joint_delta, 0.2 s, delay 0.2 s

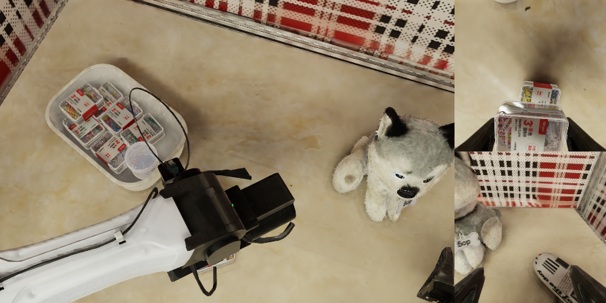R joints 2 91 16 63 3 -2, 381 -303 113, 98 -3 -21, -2 -100 4, 90. L joints -43 110 88 -69 -13 -89, 287 91 101, 14 17 -98, 72 -70 -2, 69. Camera 150 -1 782, 39 14 -91, 33 -94 0

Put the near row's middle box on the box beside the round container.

L482510495519500481489
